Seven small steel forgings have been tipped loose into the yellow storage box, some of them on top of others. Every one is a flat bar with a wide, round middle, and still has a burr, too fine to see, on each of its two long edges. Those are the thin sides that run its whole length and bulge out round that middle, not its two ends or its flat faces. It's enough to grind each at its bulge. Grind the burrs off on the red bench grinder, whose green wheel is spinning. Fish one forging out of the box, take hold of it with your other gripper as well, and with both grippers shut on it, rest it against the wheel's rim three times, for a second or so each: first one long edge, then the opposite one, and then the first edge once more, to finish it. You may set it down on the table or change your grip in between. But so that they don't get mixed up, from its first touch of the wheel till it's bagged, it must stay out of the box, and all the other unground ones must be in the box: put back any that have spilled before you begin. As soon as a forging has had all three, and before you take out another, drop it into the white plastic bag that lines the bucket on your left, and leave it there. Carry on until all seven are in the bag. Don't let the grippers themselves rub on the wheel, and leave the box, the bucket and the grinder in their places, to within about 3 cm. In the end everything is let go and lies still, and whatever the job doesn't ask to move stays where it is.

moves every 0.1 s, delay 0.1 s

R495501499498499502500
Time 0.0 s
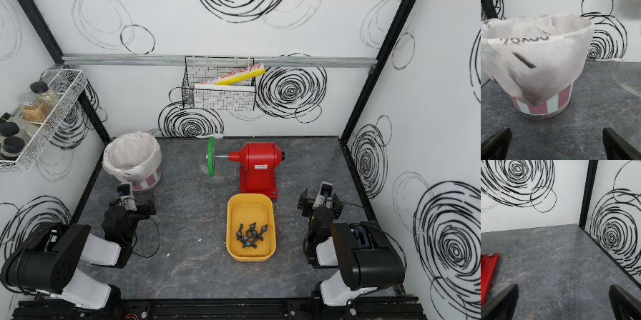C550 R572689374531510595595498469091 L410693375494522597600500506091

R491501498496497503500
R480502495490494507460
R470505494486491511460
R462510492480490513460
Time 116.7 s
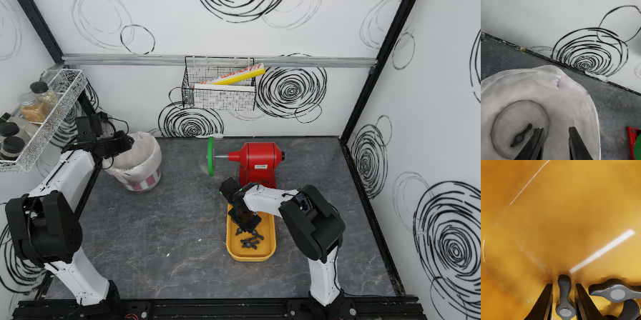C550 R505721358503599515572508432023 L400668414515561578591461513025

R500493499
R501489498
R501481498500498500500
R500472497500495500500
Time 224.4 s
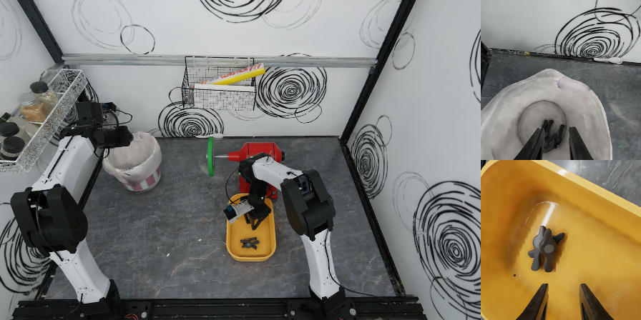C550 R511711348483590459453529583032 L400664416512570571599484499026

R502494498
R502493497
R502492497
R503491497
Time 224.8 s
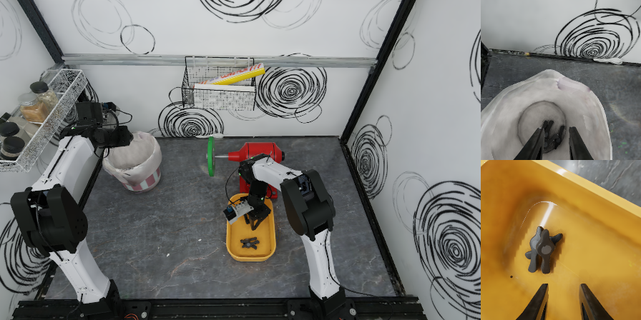C550 R511711348482590460452528583032 L400664417512569571599485499026

R503490496
R503490496
R503490496
R503490496
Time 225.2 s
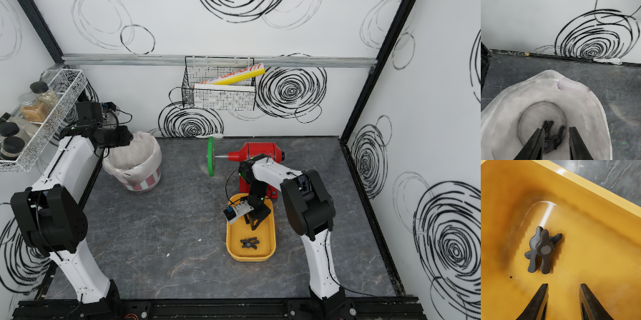C550 R511712348482590460452528583032 L400664417512569571599485499026

R503490496
R503491497
R502491497
R501493497
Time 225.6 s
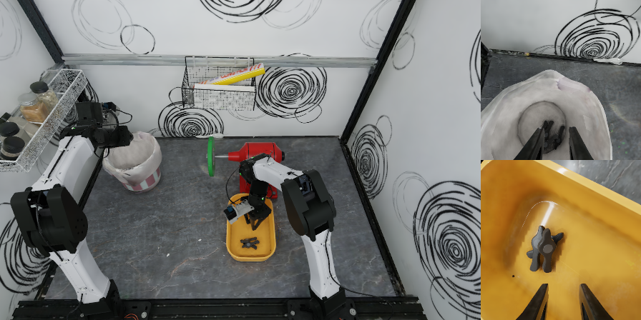C550 R512711348482590460453528584032 L400664417512569571599485499026

R500496498
hold
hold
hold
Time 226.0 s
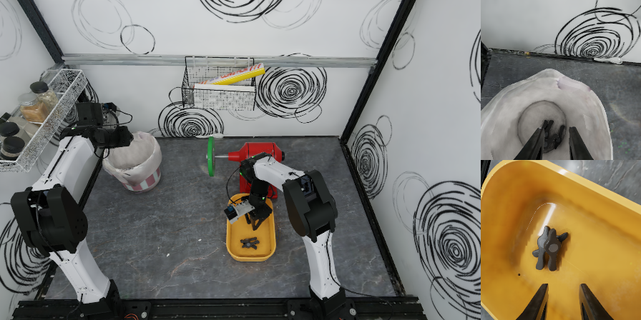C550 R512709347483590459454529584032 L400665416512570571599484499026

hold
hold
hold
hold
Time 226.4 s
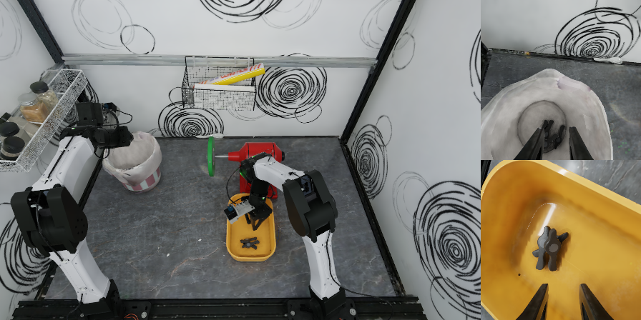C550 R512709347483590459454529584032 L400665416512570571599484499026

R500500502
hold
hold
hold
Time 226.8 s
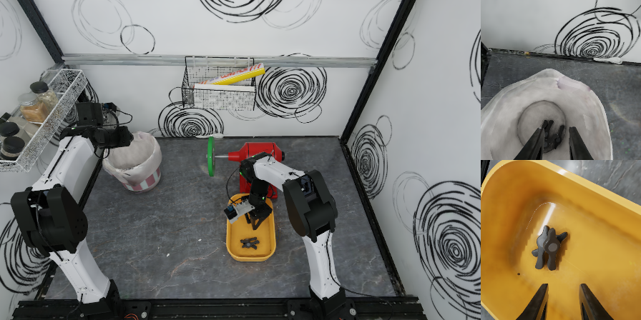C550 R512709347483590460454529584032 L400665416512570571599484499026

hold
hold
hold
hold
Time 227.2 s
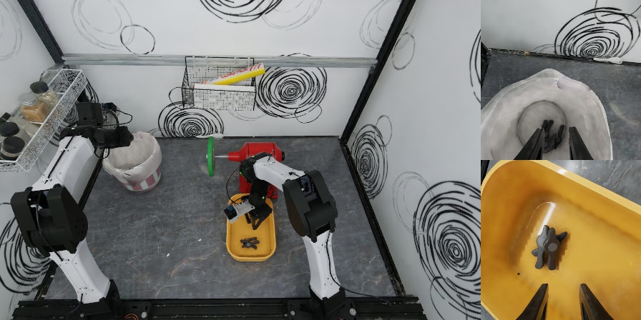C550 R512709347483590460454529584032 L400665416512570571599484499026

hold
hold
hold
hold
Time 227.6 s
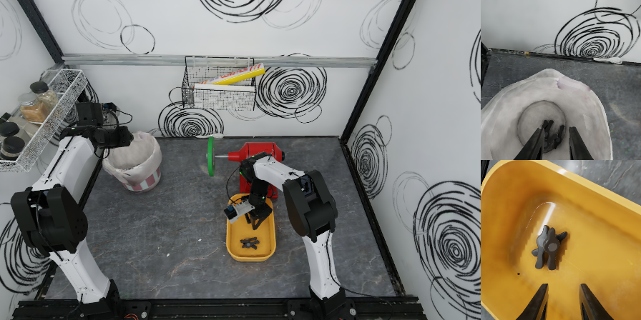C550 R512709347483590460454529584032 L400665416512570571599484499026

hold
hold
hold
hold
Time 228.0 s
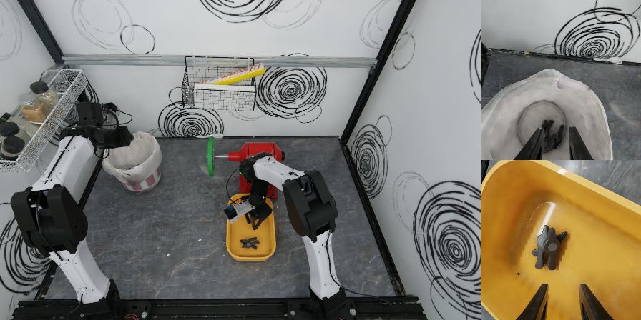C550 R512709347483590460454529584032 L400665416512570571599484499026

hold
hold
hold
hold
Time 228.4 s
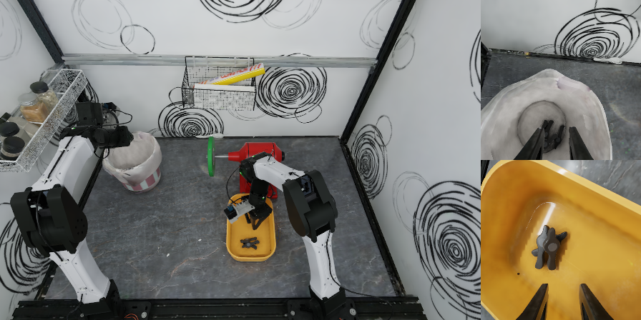C550 R512709347483590460454529584032 L400664416512569571599484499026

hold
hold
hold
hold
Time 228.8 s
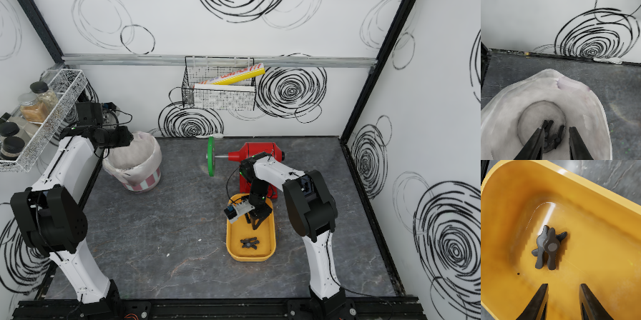C550 R512709347483590460454529584032 L400664416512569571599484499026

hold
hold
hold
hold
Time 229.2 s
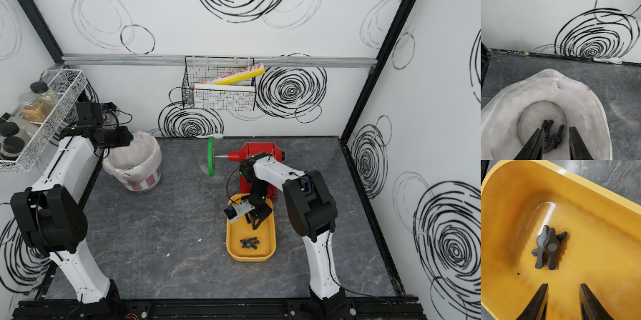C550 R512709347483590460454529584032 L400664416512569571599484499026

hold
hold
hold
hold
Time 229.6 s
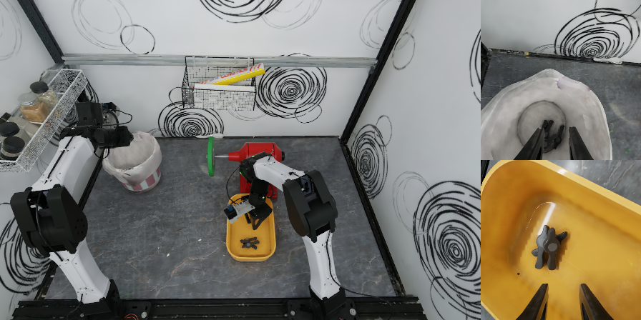C550 R512709347483590460454529584032 L400664416512569571599484499026

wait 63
R501499495498500499500
R502497490
R505497485494499497500
R508496481491499495500
R509501480489499494500
R509507481489499494500
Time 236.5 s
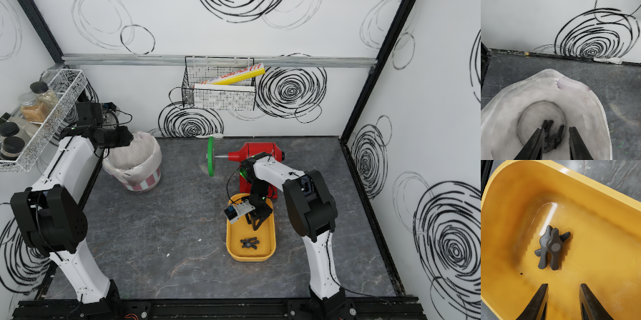C550 R513709346484589458454531583032 L400664416512569571599484499026

R506512483492499495500
R504512483494499496500
R503508485496499497500
R502508488497499498500
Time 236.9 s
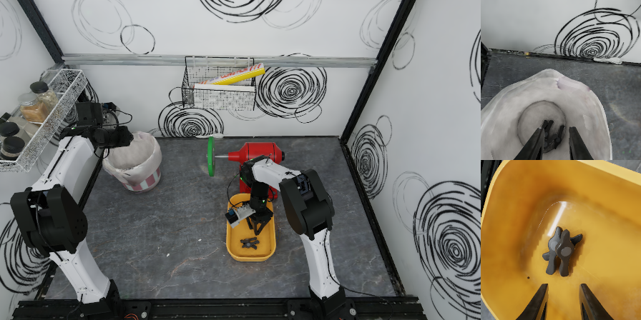C550 R514712343487587452455538581032 L400664416512569571599484499026

R501509490
R501509490
R501509489
R500509490
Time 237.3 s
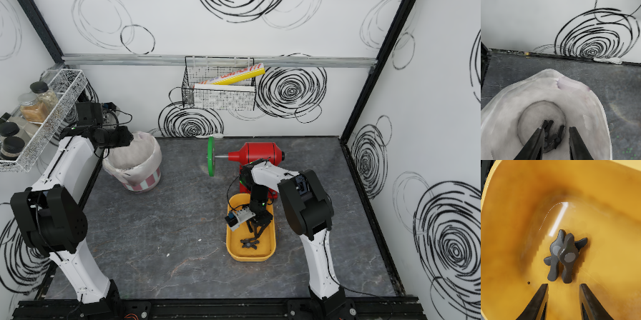C550 R514714341488586451455539580032 L400664416512569571599484499026

R500507491
R500506492
R500506492
R501505491
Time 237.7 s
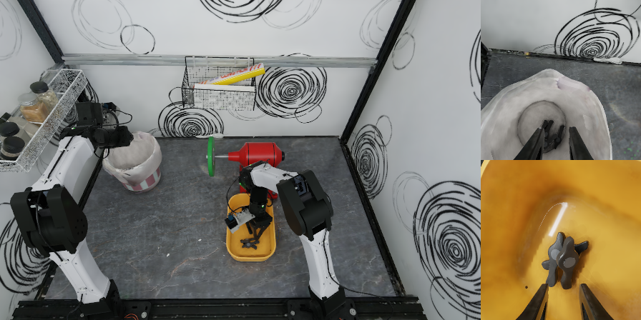C550 R514715341488587451455539580032 L400664416512569571599484499026

R501504491
R501502492
R501501493
R501501493
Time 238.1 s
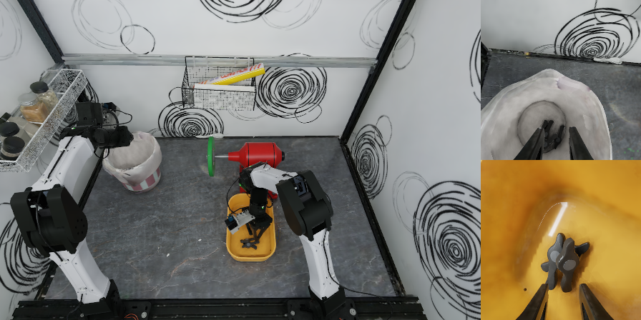C550 R514716340488587452455539580032 L400664416512569571599484499026

R501501492
R501501493
R500500495
hold
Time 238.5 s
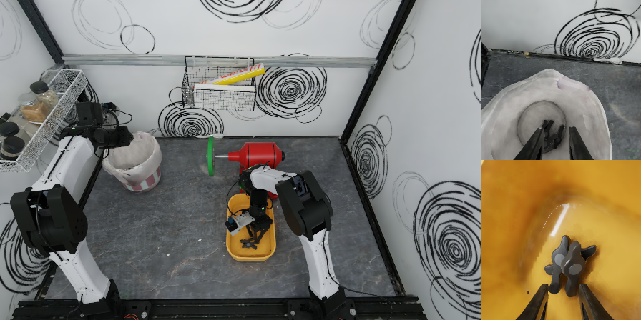C550 R514717339489586450455540580032 L400664416512569571599484499026

hold
hold
hold
hold
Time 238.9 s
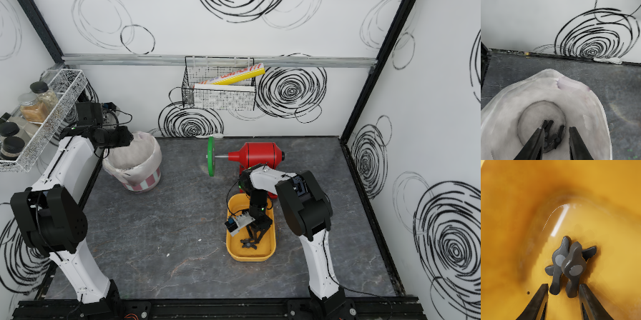C550 R514717338489586450455541580032 L400664416512569571599484499026

hold
hold
hold
hold
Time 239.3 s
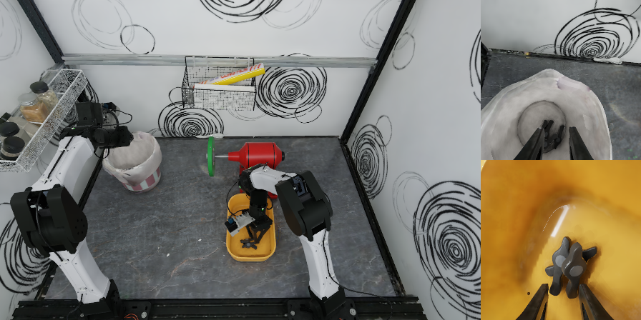C550 R514717338489586450455541580032 L400664416512569571599484499026

hold
hold
hold
hold
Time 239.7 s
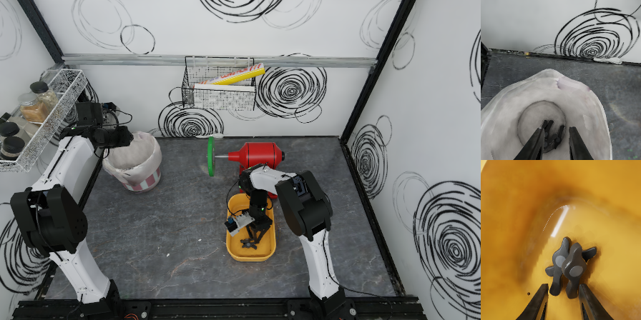C550 R514717338489586450455541580032 L400664416512569571599484499026

R501494502
R501489504
R501478504
R501468504
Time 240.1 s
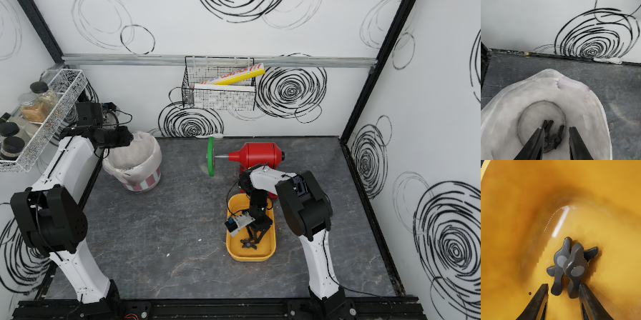C550 R514716338489585449455541579032 L400664416512569571599484499026

R502465509501500501500
R504466512500500502500
R504476513
R505485511
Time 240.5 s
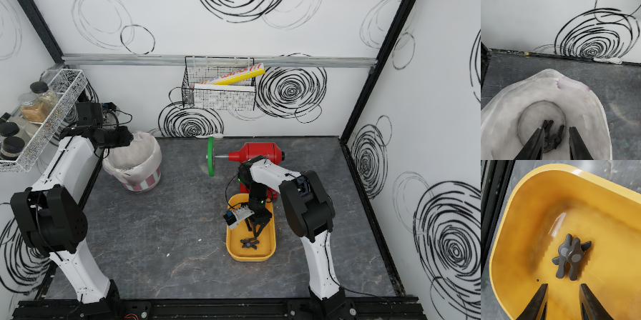C550 R513708341488586451455539580032 L400664416512569571599484499026

R505493505
R504497502
R504500501
R503501502
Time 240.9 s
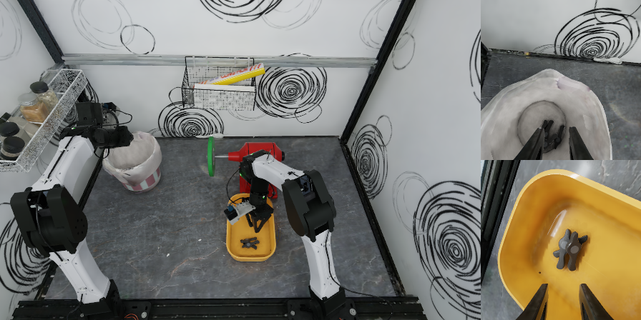C550 R514705342487586451455539580032 L400664416512569571599484499026

R503501503
R503501503
R502502503
R502502502
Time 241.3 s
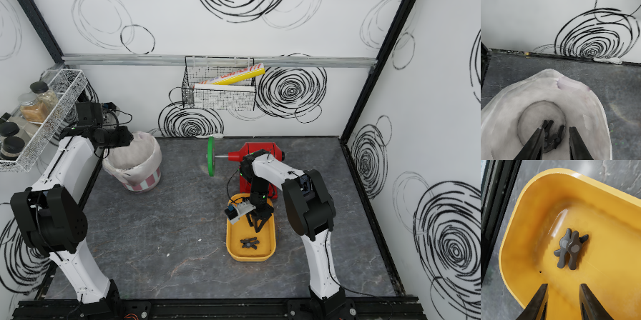C550 R514704343487586450455540580032 L400664416512569571599484499026

hold
hold
hold
hold
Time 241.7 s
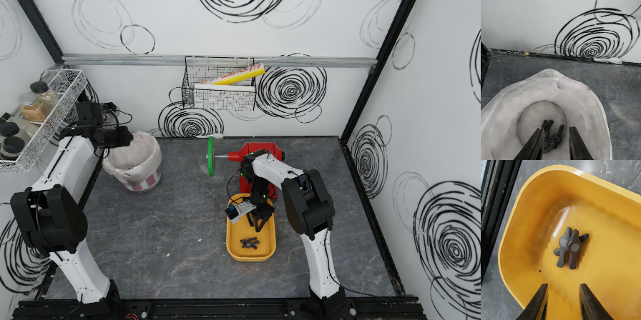C550 R514705343487585449454540579032 L400664416512569571599484499026

hold
hold
hold
hold
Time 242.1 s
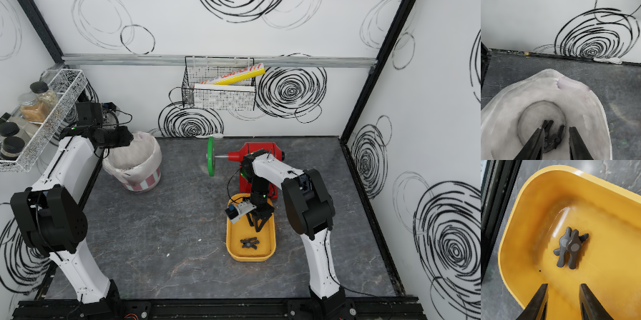C550 R514705343487585449454540579032 L400664416512569571599484499026

hold
hold
hold
hold
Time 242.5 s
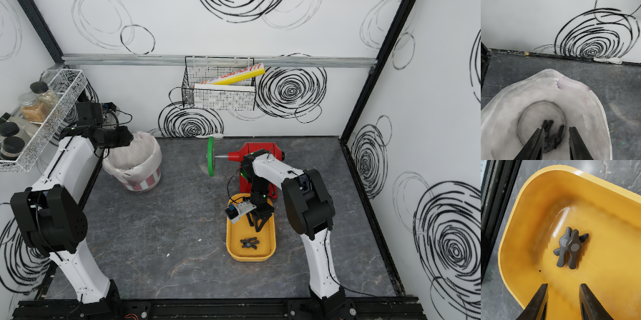C550 R514705343487585449454540579032 L400664416512569571599484499026

hold
hold
hold
hold
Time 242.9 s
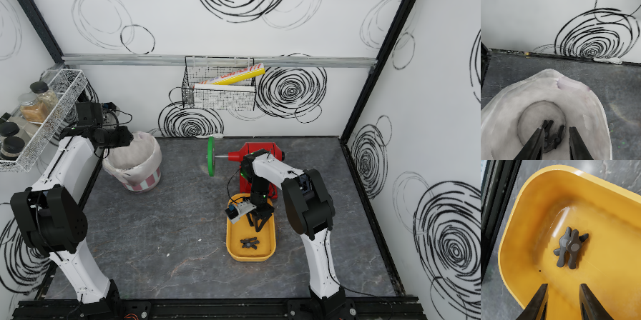C550 R514705343487585449454540579032 L400664416512569571599484499026

hold
hold
hold
hold
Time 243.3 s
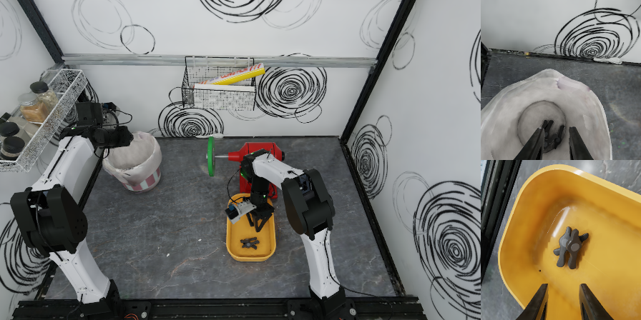C550 R514705343487585449454540579032 L400664416512569571599484499026

hold
hold
hold
hold
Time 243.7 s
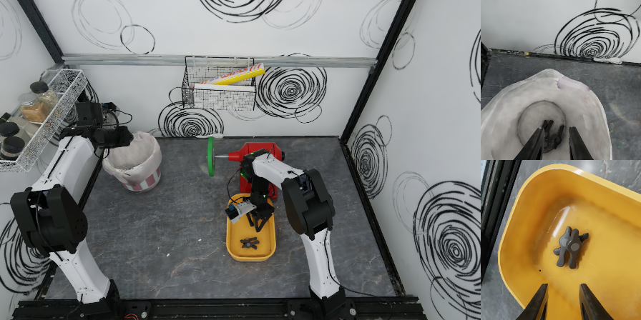C550 R514705343488585449454540579032 L400664416512569571599484499026

hold
hold
hold
hold
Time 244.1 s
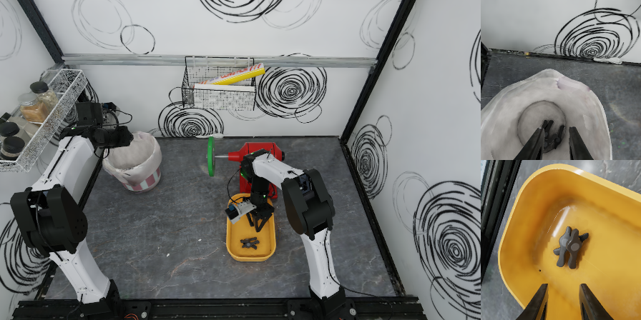C550 R514705343488585449454540579032 L400664416512569571599484499026

hold
R495502498
R490505497501500500500
R483510494502500501510
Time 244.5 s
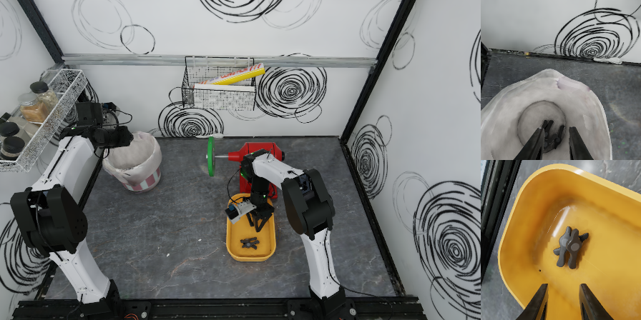C550 R514705343488585449454541579032 L400664416512569571599484499026

R478514492502500501510
R481514492501500501505
R486515492
R490516492
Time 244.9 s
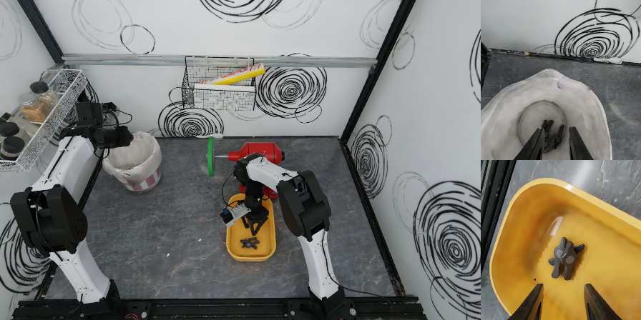C550 R510707342489586451454539579042 L400664416512569571599484499026

R492516490
R491515490
R491512492500501503500
R491510494501501504500
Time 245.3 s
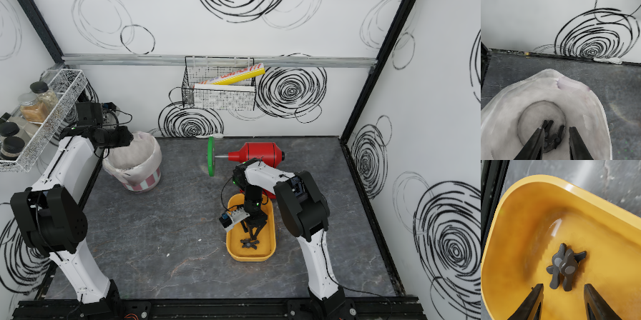C550 R510711340490586450455540580042 L400664416512569571599484499026

R492510494501501503500
R492508494500501503500
R492507494500500503500
R492507493500500503500
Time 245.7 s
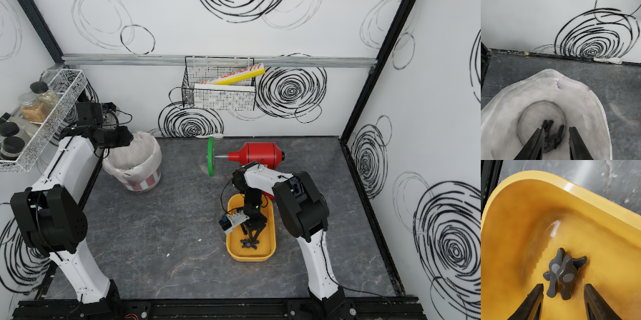C550 R510714339489587451455540580042 L400664416512569571599484499026

R493506492500500503500
R493505493500500503500
R493503495500501503500
R493501496500501503500
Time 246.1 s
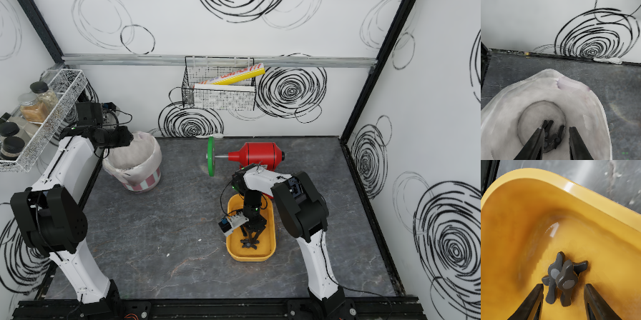C550 R509716338490587451455540580042 L400664416512569571599484499026

R493501496500501503500
R494500495500500503500
R495500496
R496498498
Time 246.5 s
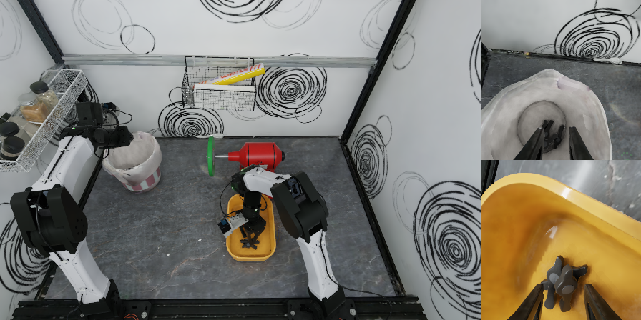C550 R509716337489586451455540580042 L400664416512569571599484499026

R497497500
R498497501
R499497501
R500497501
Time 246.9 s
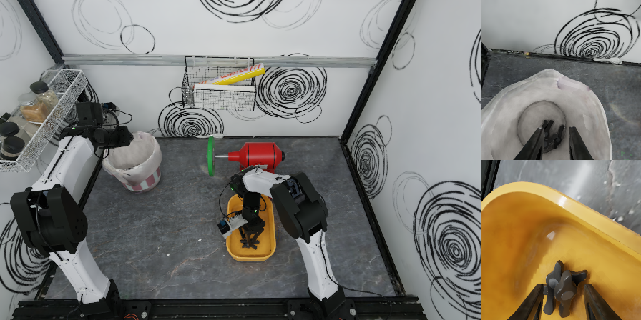C550 R508717337487586451454539580042 L400664416512569571599484499026

R500498500
hold
hold
hold
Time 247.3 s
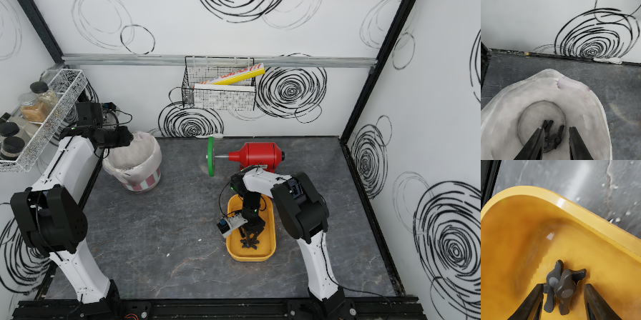C550 R507716337487586451454538580042 L400664416512569571599484499026

hold
hold
hold
hold
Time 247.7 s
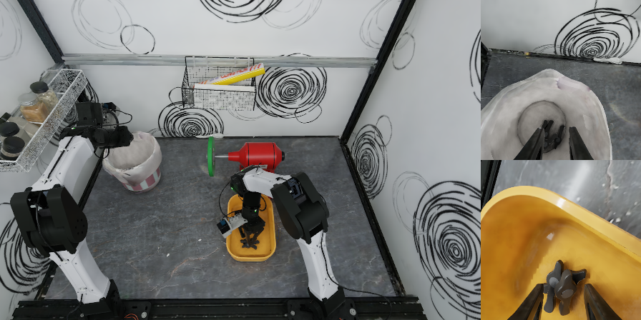C550 R507716337487586451454538580042 L400664416512569571599484499026

hold
hold
hold
hold
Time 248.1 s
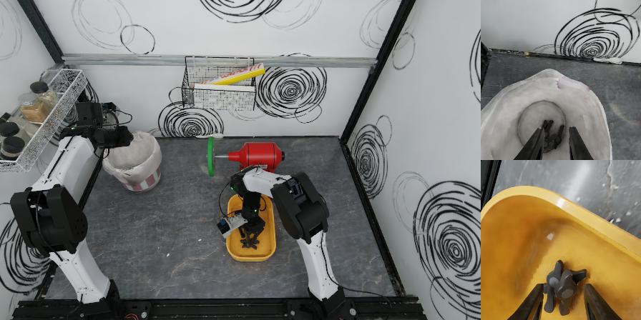C550 R507716337487586451454538580042 L400664416512569571599484499026

hold
hold
hold
hold
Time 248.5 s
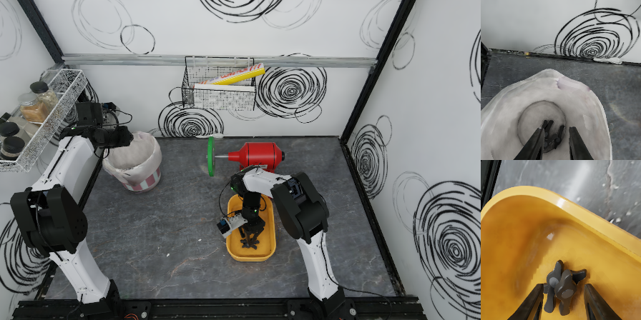C550 R507716337487586451454538580042 L400664416512569571599484499026

hold
hold
hold
hold
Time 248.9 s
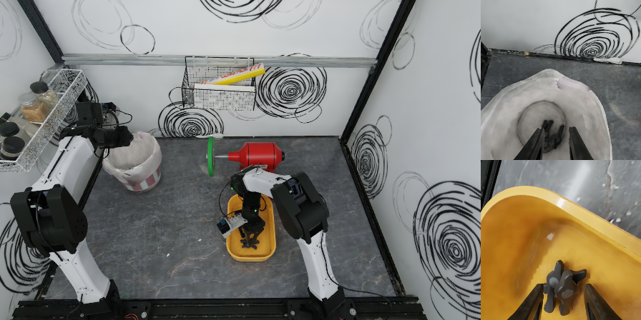C550 R507716337487586451454538580042 L400664416512569571599484499026

hold
hold
hold
hold
